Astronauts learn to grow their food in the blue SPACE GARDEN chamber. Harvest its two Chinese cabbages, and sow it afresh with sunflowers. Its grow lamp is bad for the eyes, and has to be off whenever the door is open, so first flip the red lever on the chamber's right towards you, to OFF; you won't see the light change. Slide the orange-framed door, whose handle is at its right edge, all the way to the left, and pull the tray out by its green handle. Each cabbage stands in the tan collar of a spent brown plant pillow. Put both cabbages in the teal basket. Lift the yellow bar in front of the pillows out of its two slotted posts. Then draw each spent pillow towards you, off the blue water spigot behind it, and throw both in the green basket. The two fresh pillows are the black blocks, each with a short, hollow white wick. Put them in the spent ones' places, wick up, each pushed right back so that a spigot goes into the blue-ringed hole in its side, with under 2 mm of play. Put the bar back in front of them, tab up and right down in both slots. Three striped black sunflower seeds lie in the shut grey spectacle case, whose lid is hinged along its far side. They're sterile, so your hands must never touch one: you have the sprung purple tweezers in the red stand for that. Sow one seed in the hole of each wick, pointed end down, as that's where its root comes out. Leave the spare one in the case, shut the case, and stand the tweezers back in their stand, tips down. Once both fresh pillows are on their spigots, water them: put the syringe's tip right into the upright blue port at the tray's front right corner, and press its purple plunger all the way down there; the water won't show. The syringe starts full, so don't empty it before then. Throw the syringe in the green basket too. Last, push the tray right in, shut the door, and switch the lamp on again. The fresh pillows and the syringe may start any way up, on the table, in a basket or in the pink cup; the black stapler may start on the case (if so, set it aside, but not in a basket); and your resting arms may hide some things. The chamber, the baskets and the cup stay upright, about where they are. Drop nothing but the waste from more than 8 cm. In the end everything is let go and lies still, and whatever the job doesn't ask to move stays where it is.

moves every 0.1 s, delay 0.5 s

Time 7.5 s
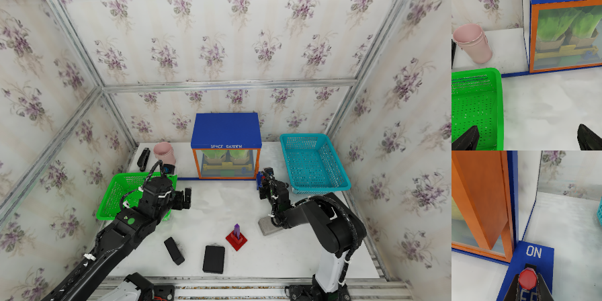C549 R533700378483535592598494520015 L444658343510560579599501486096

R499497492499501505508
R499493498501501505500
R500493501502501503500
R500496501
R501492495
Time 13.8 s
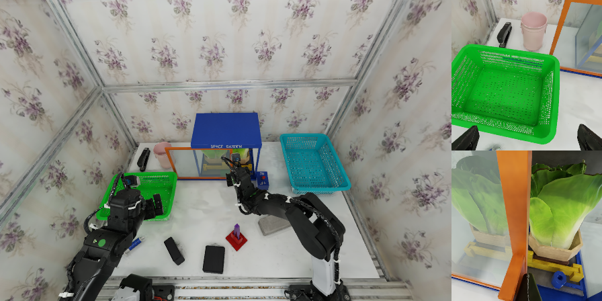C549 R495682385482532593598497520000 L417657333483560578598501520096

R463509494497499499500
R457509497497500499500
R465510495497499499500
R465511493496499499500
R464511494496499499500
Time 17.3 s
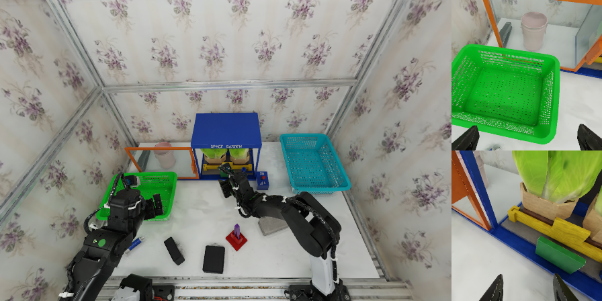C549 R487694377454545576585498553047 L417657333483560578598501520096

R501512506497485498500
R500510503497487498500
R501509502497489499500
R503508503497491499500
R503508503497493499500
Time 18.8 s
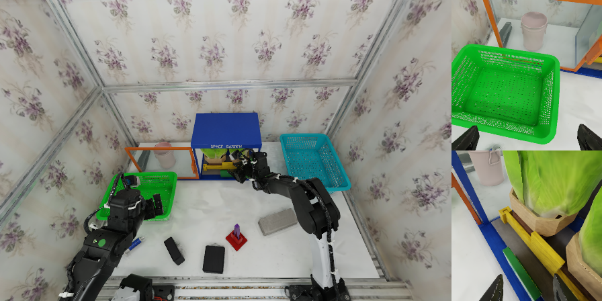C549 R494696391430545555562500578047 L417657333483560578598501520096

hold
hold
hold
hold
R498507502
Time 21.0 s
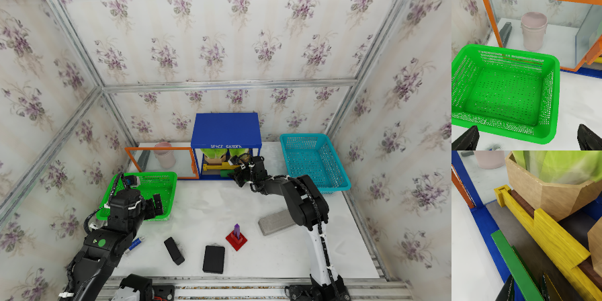C549 R493708393428547551558502581026 L417657333483560578598501520096

R498496491501503500490
R498496479
R498496467499503499490
R498497457496502498490
R498497454494502497490
R498497452494503497490
R498497450494503497490
R498497448494503497490
R498497461495504498490
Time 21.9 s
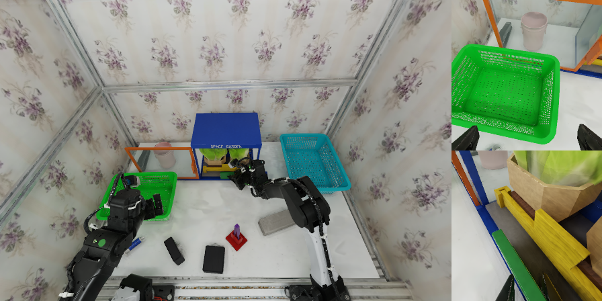C549 R492708388428546553558499581025 L417657333483560578598501520096

R498496461495504498490
R498496458495504498490
R498496464495504498490
R498496461495504498490
R498496459495504498490
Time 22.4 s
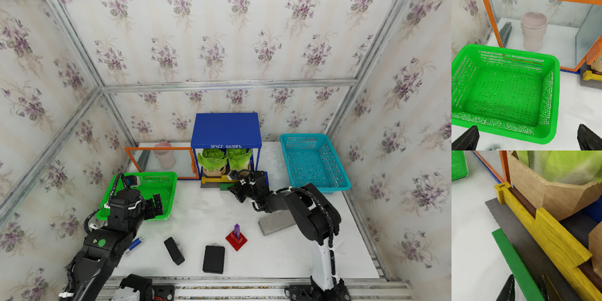C549 R492708371429550550557498582025 L417657333483560578598501520096

R499496456495504498490
R499496458495504499490
R498496466496504500490
R498496470497504500490
R498496479497504501490
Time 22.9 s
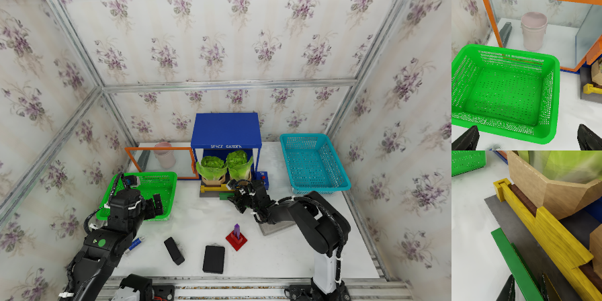C549 R492708359431553549557498582025 L417657333483560578598501520096

R498496486497504501490
R498496492497504502490
R498496492497504502490
R498496498497504502523
R498495504497504502523
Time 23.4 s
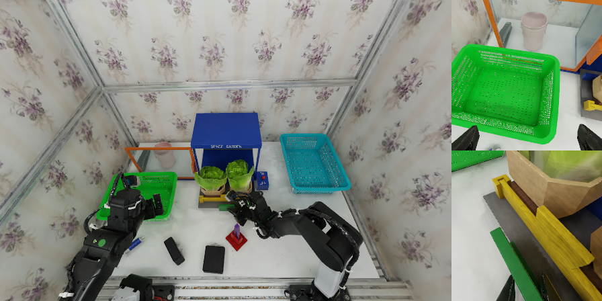C549 R492708346433556548557498582025 L417657333483560578598501520096

R499495504498503502517
R502496505
R509486497
R515472493
R522451487499500498500
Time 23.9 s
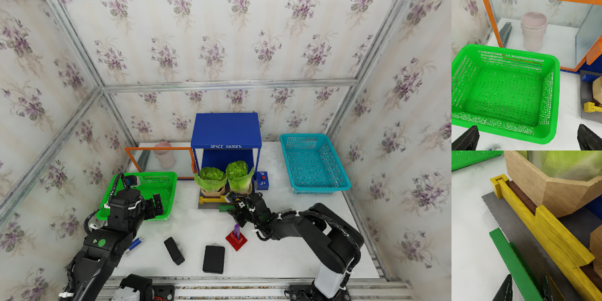C549 R491708345434557549559499581038 L417657333483560578598501520096

R528436483499499498500
R531436478498497495500
R532442474495495492500
R533449471493494490500
R534454467492493489500
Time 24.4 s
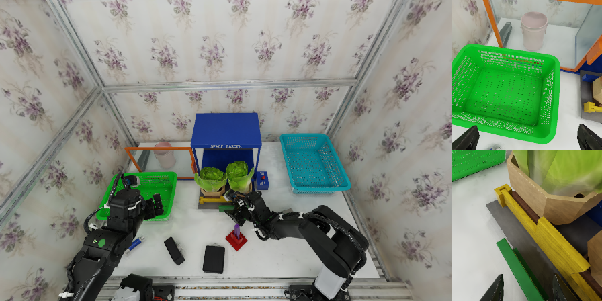C549 R491702345433556550560500580046 L417657333483560578598501520096

R535456466492492488540
R535455466492491487540
R536453469492489486529
R537452470491488486510
R537453473491485484505
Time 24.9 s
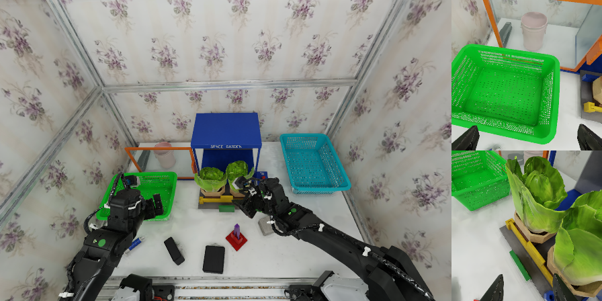C549 R499670341432552552559496581046 L417657333483560578598501520096

R536457476490483482500
R533470484492480480500
R531479489494478479500
R524498496499478480500
R517510502504478482500
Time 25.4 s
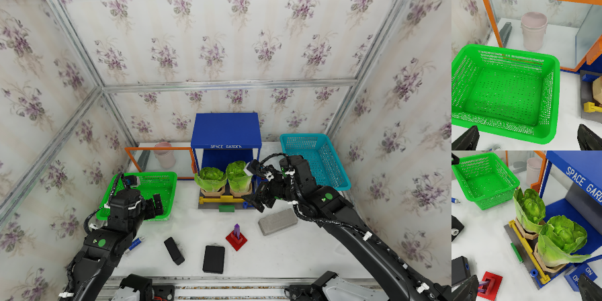C549 R510641337434558548552489585094 L417657333483560578598501520096

R508527505502481484500
R501532512500484487500
R497534518499486489500
R500525511499490492500
R499524511497493493500
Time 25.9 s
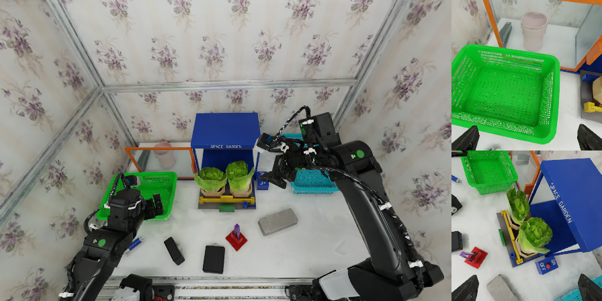C549 R520623343440568541534476591094 L417657333483560578598501520096

R498524512495494494500
R495530517493495493500
R497529511492496494500
R498532509490496493500
R497529507490495493500
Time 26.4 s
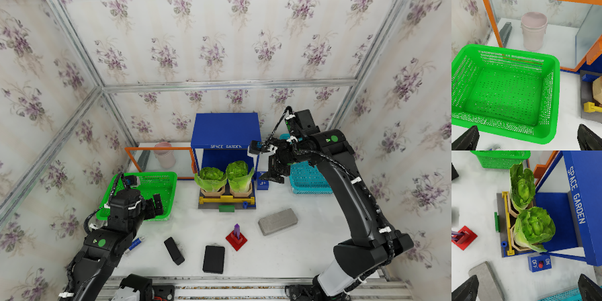C549 R519635351444577531514473595094 L417657333483560578598501520096

R495528508490495493500
R496530504489495493500
R498528496489496494500
R499522491491497496500
R499517488492498497500
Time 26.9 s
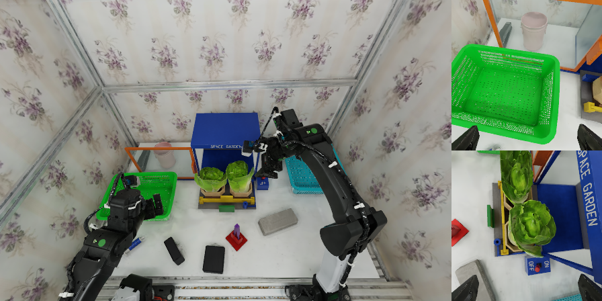C549 R517645361448582525509477597094 L417657333483560578598501520096

R499516488493498497500
R499517490493498497500
R499517492493498498500
R499518493493499498500
R500518492492499498500
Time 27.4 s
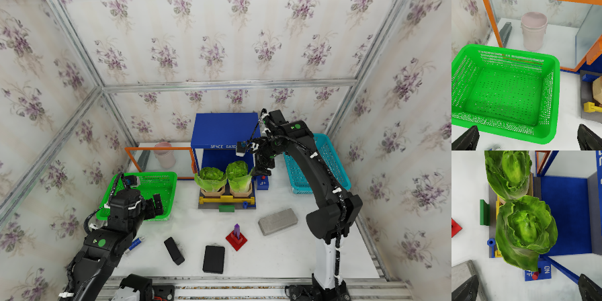C549 R514655366452586518505483598094 L417657333483560578598501520096

R499518492492499498500
R500514491493499498500
R501511491494499498500
R502509490494499499500
R503508490494499499500
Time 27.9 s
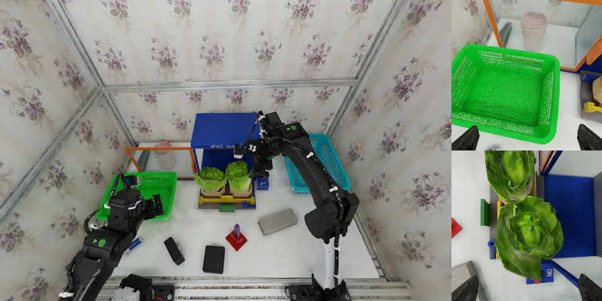C549 R512658366453587516503484599094 L417657333483560578598501520096

R504508489494499499500
R504508489494499499500
R503507490494500499500
R502502492496500499500
R502500494
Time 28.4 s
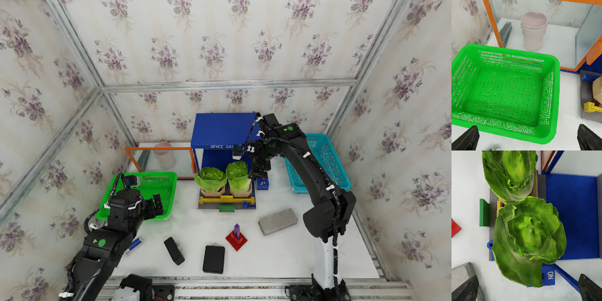C549 R511660367454587515503485599094 L417657333483560578598501520096

R501499495
R500498497
R500498499
R499498500
R499498500
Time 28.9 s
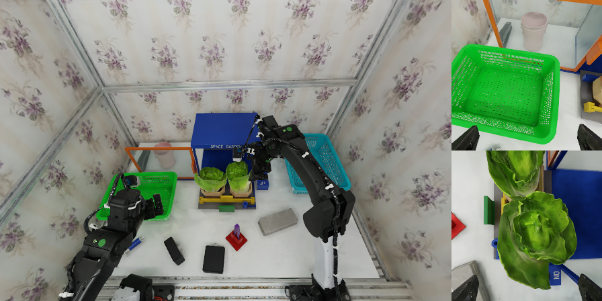C549 R512662365455589511502489599094 L417657333483560578598501520096

R499498500
R499498501
R500498501
R500498501
R500498501
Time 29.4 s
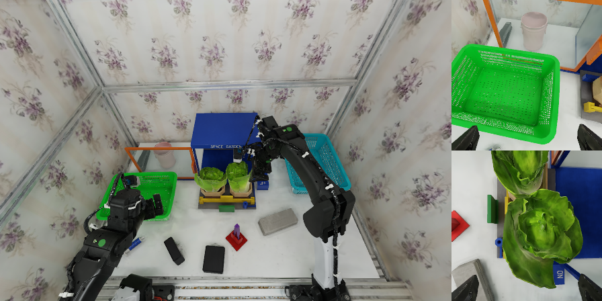C549 R512662364456589509502491600094 L417657333483560578598501520096

hold
R500498501
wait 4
R503496501500500505500
R506494501500501510500
R509492501500501516500
R513488502501502521500
R512485504502502524500
R510485504503501526500
R508492504504500527500
R507498503504500527500
R507505503504500527500
R507508505505500528500
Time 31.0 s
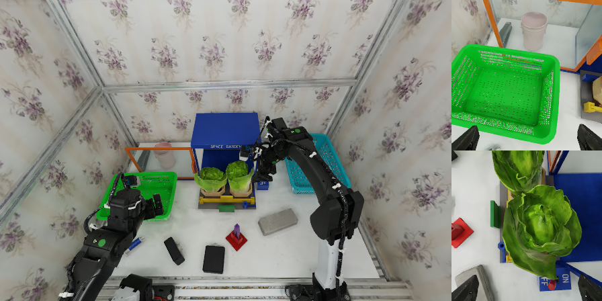C549 R516662364444582508507495600094 L417657333483560578598501520096

R508515506506500528500
R509519506506501528500
R508520506506501526500
R506516506507501523500
R504512507507500520500
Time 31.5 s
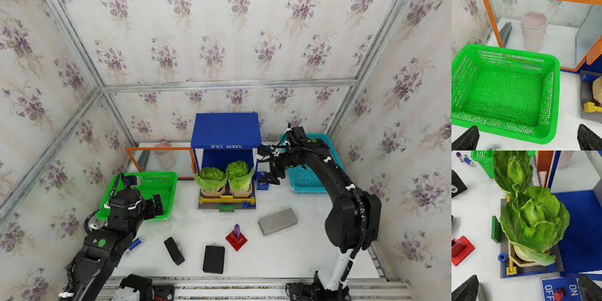C549 R522665364422562511514500599094 L417657333483560578598501520096

R503510506505499515500
R498510506503499511500
R494512504501500508500
R491514502499500507500
R492514502498500505500
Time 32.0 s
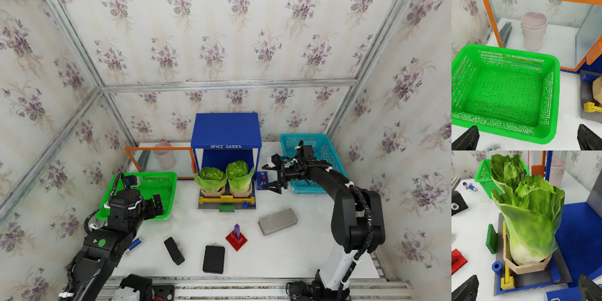C549 R527676365408536515517503598094 L417657333483560578598501520096

R490513502499500504500
R490513501498500504500
R491514500498500504500
R492514501498500503500
R494512500498500502500
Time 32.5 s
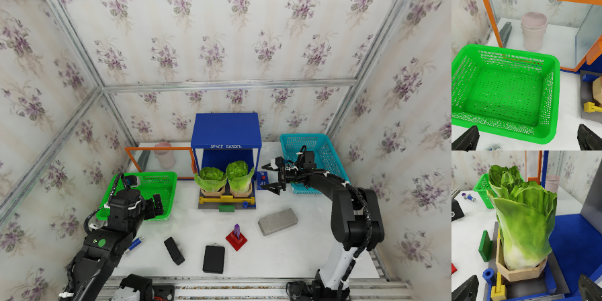C549 R526679367405524518518500598094 L417657333483560578598501520096

R496510499
R497510498
R498510497497499501500
R498511497497499501500
R498511496497499501500
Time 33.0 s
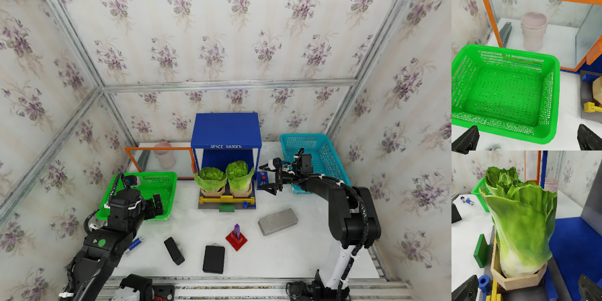C549 R524680368404521518519500598094 L417657333483560578598501520096

R498510497497500500500
R499506498
hold
hold
hold
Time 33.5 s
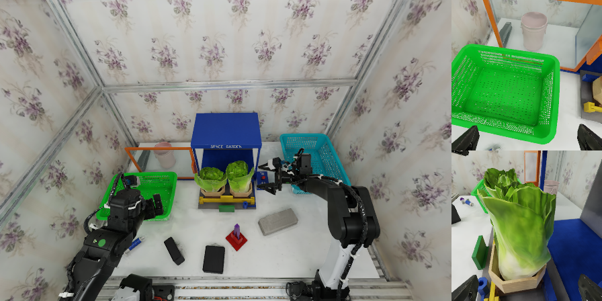C549 R523681368404519518518500598094 L417657333483560578598501520096

R490504500
R480508500
R471510502
R469509507
R473505512501503499500
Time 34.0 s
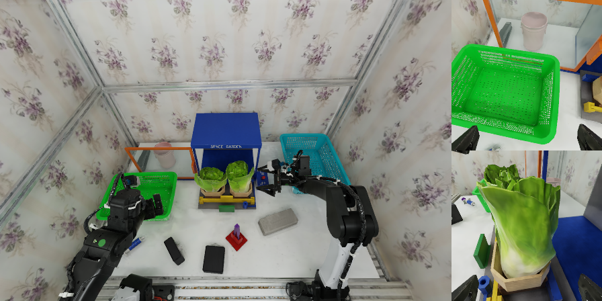C549 R523683368403520517518502598094 L417657333483560578598501520096

R476503513502504499500
R480502513502505499500
R482500514503505499500
R490497513503504499500
R496496512503504499500
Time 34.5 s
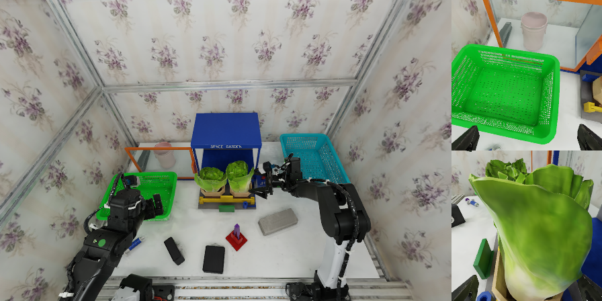C549 R513686366403519513514504599094 L417657333483560578598501520096

R500494512503504499500
R501494511504504500500
R501494511504503500460
R501494510504503499460
R501496508502502499468
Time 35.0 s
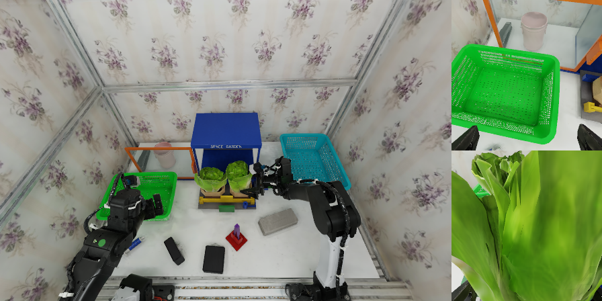C549 R505689367403520513515505599094 L417657333483560578598501520096

R501497506502502499470
R501498505502502500470
R501499503501501500470
R500499502
R500498502
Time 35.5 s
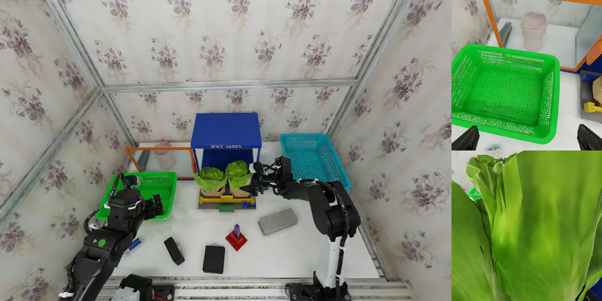C549 R505688369403520515516504599075 L417657333483560578598501520096

R500492501
R500485501
R500478501
R500471499
R500460498
R500450496
R500444496
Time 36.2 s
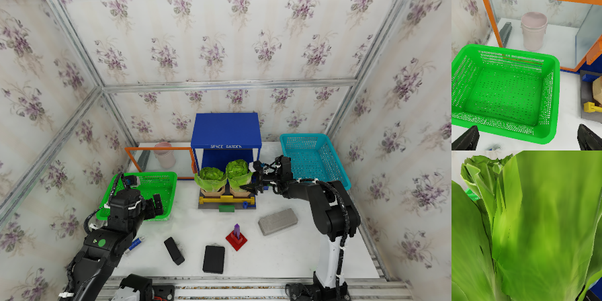C549 R505687370403520517518503598075 L417657333483560578598501520096

R501445495
R501462493
R501479490
R501491489497498500490
R501494490497498500490
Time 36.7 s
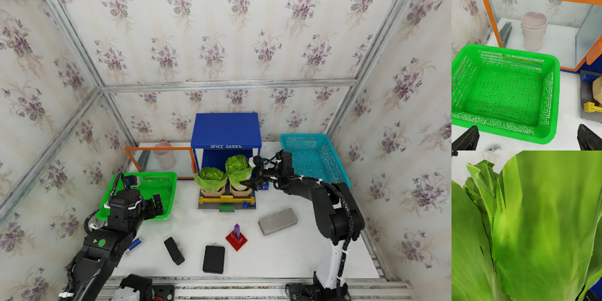C549 R505679372404521518519503598075 L417657333483560578598501520096

R501492491
R501491491
R500490492
R500490493
R500494495
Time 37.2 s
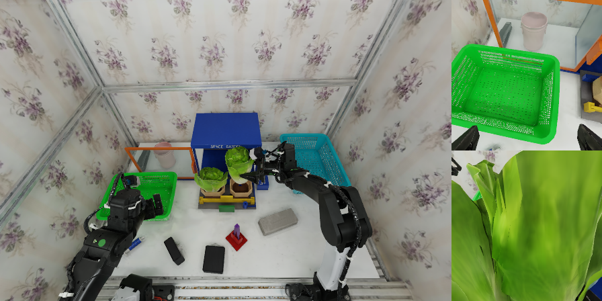C549 R505670372404520519519501598075 L417657333483560578598501520096

R500499497
R499503498
R499503499
R500503499
R500503500
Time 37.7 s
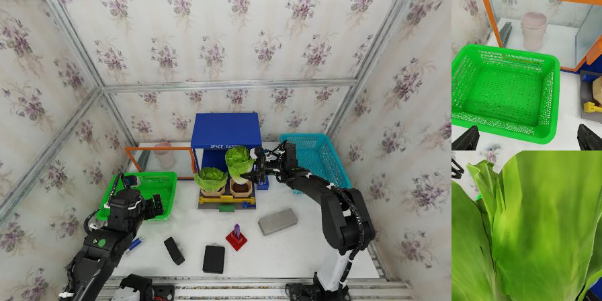C549 R505667371404521518519502598075 L417657333483560578598501520096

R500503500
R500503500
R500503500
R500503500
R500503500
